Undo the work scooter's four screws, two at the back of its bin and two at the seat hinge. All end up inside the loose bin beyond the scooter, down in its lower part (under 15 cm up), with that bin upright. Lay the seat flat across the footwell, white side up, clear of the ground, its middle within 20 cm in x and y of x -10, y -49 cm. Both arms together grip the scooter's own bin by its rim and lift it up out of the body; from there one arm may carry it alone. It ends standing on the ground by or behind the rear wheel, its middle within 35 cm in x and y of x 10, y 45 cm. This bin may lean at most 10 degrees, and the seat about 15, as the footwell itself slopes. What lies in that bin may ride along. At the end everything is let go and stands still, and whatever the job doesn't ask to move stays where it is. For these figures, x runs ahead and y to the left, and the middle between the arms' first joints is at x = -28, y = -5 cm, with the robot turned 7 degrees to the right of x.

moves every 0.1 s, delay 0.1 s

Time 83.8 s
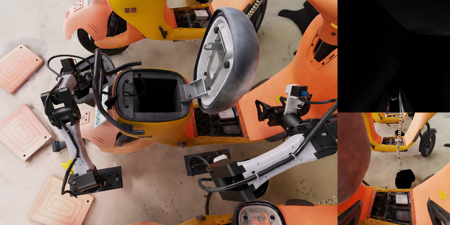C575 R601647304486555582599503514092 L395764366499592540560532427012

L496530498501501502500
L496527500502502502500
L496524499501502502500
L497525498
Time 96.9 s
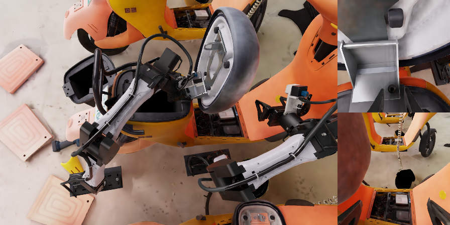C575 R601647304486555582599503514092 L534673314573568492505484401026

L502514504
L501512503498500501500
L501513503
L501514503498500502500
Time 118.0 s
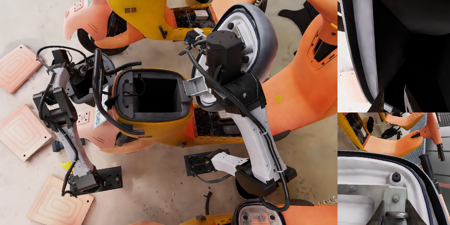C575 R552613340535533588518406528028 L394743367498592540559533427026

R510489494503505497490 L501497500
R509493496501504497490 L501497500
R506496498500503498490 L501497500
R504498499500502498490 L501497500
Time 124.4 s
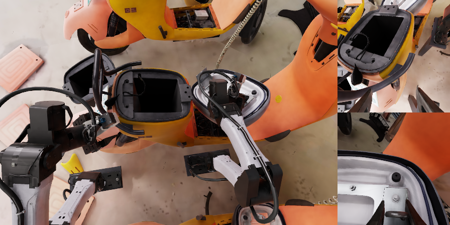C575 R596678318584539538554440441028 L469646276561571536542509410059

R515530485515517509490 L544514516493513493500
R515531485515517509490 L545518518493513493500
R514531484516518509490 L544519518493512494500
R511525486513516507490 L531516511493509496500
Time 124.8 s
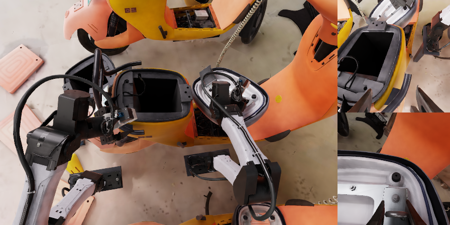C575 R599684316584543534553451431028 L483649282570566525529506405059

R511528484514517508490 L532517511493509497500
R511532481516518510490 L536519513494509496500
R511532480516518509490 L535521513494509497500
R510539475517521510490 L535526511492509498500
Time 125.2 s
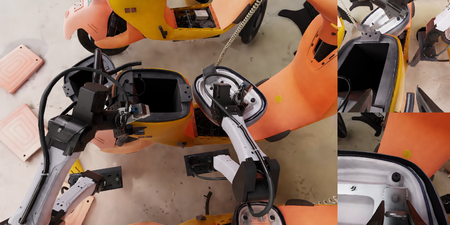C575 R600689314583546531551459425028 L491652285575564519522504402059

R509544471518524512490 L537527512493509498500
R508548466519526512490 L534530511492508499500
R507549463518526511490 L529532509491507500500
R506542466517524508490 L522527507492506501500
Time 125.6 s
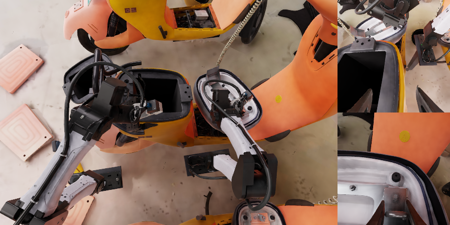C575 R601699308582552524544470416028 L501657288578562511514500401059

R506541465515523506490 L519528507492505502500
R507541464513523504490 L518531508492504502500
R507534467511521502490 L516527508493504502500
R508535464507519500490 L511522504493503502500
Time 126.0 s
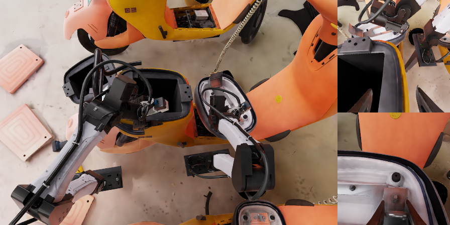C575 R601711301580557517535478409028 L506664291577563504511494401059

R509533463505517499490 L508516502495502501500
R509529465504515498490 L507511501497502501500
R509526468503514498490 L507511501497502501500
R508525473504513497490 L507511501497502501500
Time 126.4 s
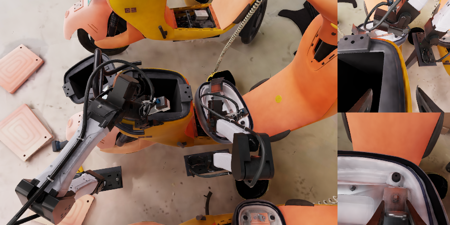C575 R601718297580558513531478408028 L506665291577564503511493401059

R507519476505512497490 L507511501497502501500
R507518475505512497490 L507511501497502501500
R508517474504512497490 L507511501497502501500
R508518474503511497490 L507511502497502501500
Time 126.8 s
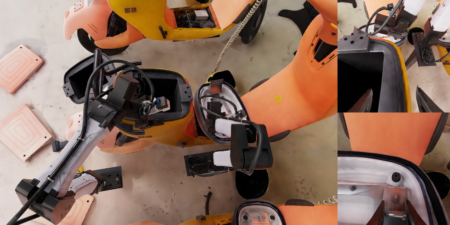C575 R601723298580559513530480407028 L506665290577564503510492401059

R507514472502511497490 L505510502498502501500
R507514468499510497490 L503506502
R507515466497510497490 L503503501
R507515465497509497490 L503503501
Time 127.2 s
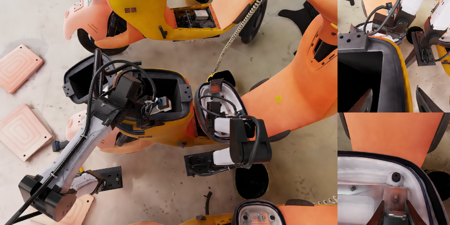C575 R602725299580558514530482406028 L507667291576565501510490401059

R507516463495508497490 L503503501
R506518461492508497490 L503503501
R506516462492508497490 L502503501
R506515462492507497490 L502503501
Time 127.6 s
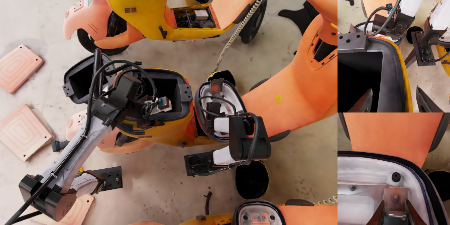C575 R602726299581557515529483406028 L507667291576565501509490401059

R506514462491507498490 L501501501
R506514462491507498490
R506514462491507498490
R506514462491507498490
R506514462491507498490
R506514462491507498490
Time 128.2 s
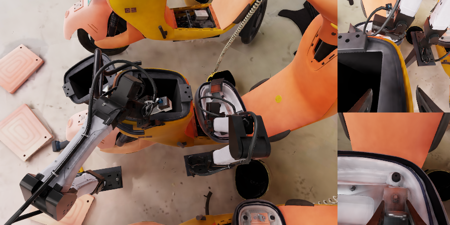C575 R602726299581557515529483406028 L507668291576565500509490401059

R506514462491507498490
R506513462492507498490
R506513462492507498490
R506513462492507498490
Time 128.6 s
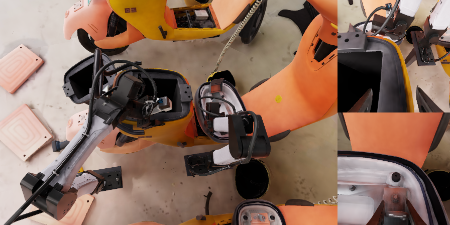C575 R602726299581557514529483406028 L508668291576565500509490401059

R504508477495504499540
R502503491498502499540
R500501500500500501533
R497506499499499504500
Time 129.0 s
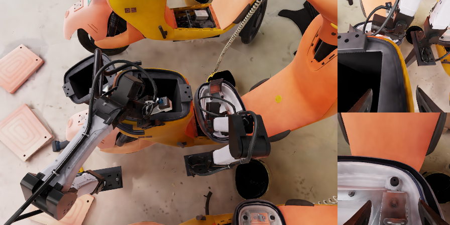C575 R603723300584552515527485405068 L508668291576565500509490401059

R496512492496499505500
R495504486493500505500
R495491488493500506500
R495478492496500506500
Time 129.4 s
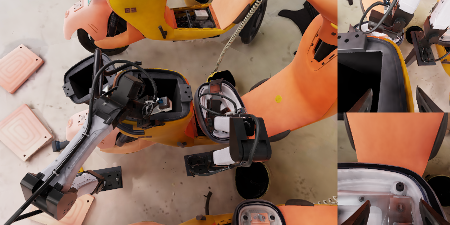C575 R603718302584552516527484405069 L508668291576565500509490401059

R496474496498500506500
R490472504497494509500
R484470512496488511500
R475472519495481513500
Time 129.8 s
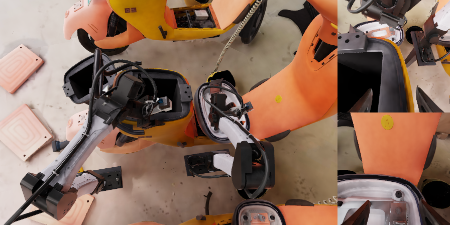C575 R603703305584551520529489405069 L508668291576565500508490401059

R468479521493476513500
R461486519490473513500
R457489518489471512500
R452490517491470510500
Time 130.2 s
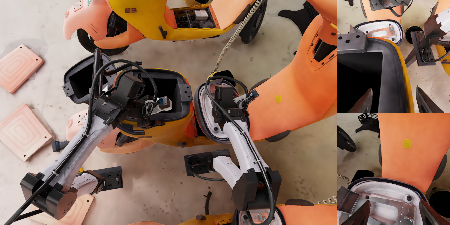C575 R596685313576554538548494413069 L508668291576565500508490401059

R449491515491470509500
R446493511491470508500
R445494510492470508500
R443496508492470507500
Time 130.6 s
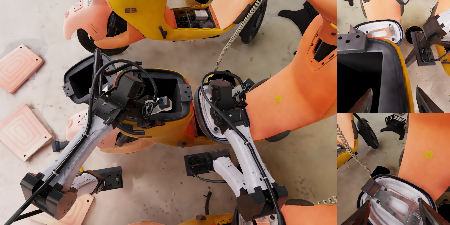C575 R583672319561554558570496429069 L508668291576565500508490401059

R442499506492470507500
R443504503491471506500
R445508501491472505500
R456515500490478504500
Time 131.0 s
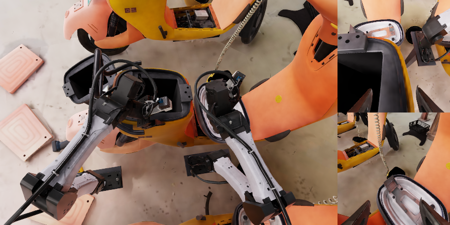C575 R568662322543552574587500450069 L508668291576565500508490401059

R455518498489477503500
R451519497490476503500
R447520496490474503500
R447521495490474503500
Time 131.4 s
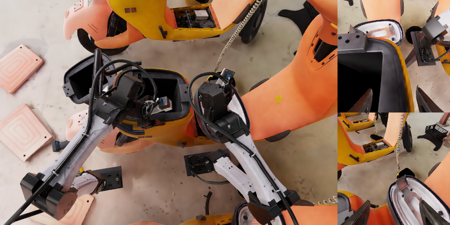C575 R555659322526552582596499470069 L508668291576565500508490401059

R450523494490475502500
R452525492490476502500
R455528491490478501500
R456531490490479501500
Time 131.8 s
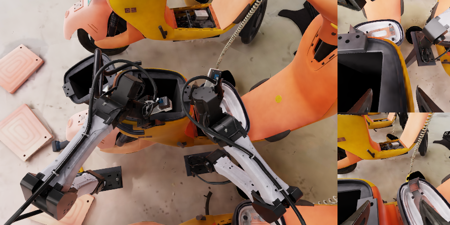C575 R544657321510551586599499489069 L508668291576565500508490401059

R460536489489481500500
R465541489488482500500
R470545489488484499500
R476546489487487498500
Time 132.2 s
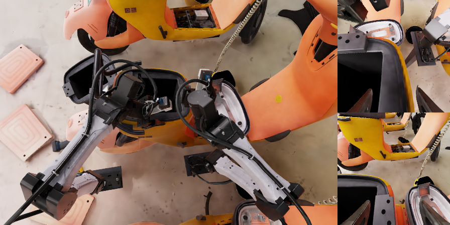C575 R536657321499548588600500501069 L508668291576565500508490401059

R479547489487489498500
R481547490487490499500
R482548490487490499500
R482548490487490499500
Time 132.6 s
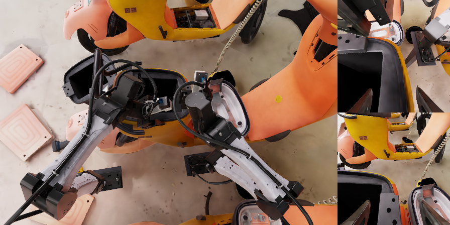C575 R534658320496548588600500504069 L508668291576565500508490401059

R481548489487490499500
R481548489487489499500
R483546489487490498500
R486543489487491498500
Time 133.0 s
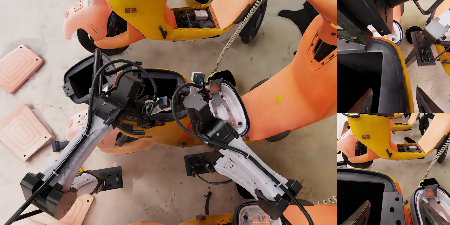C575 R532661320494548588600500507069 L508668291576565500508490401059

R487541490487492498500
R487541490487492499500
R487541490487492499500
R487541490487492499500
R488541490487493499500
R488541490487493498500
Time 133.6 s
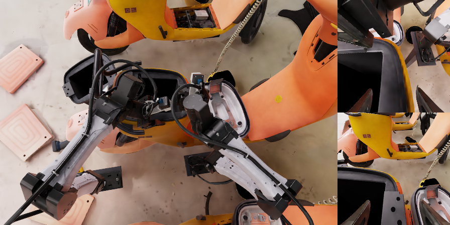C575 R531662320493549587600500508069 L508668291576565500508490401059

R489534491489493499500
R489531492490494499500
R490531492490494499500
R490530492490494500500
